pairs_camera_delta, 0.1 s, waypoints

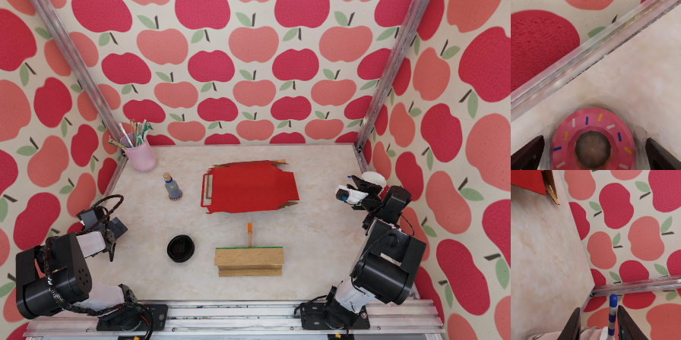R 344 43 865, -27 -57 78, 28 -82 -50, 32. L -556 244 906, -48 17 86, 65 -59 48, 90. Camera 861, -2 -65 -76

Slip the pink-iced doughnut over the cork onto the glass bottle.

R: position x=+9 y=-9 z=-3 rotation rx=+0.9 ry=+2.1 rz=+1.1 grip=-11 | L: position x=+0 y=+4 z=+3 rotation rx=-0.5 ry=+0.5 rz=-0.1 grip=-11
